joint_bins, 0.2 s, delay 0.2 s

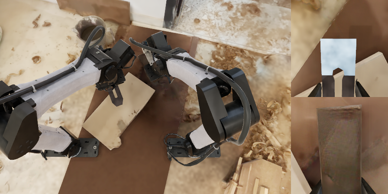R joints 25 94 51 -27 -2 -4, 307 -81 38, 30 18 -94, 49 -87 -1, 46. L joints -38 87 57 -52 -14 -60, 246 90 81, 26 12 -96, 39 -92 -1, 44. Camera -48 -40 780, 31 -1 -95, 0 -100 1

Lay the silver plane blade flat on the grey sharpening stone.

129 131 126 133 130 129 0 128 128 128 128 128 128 0
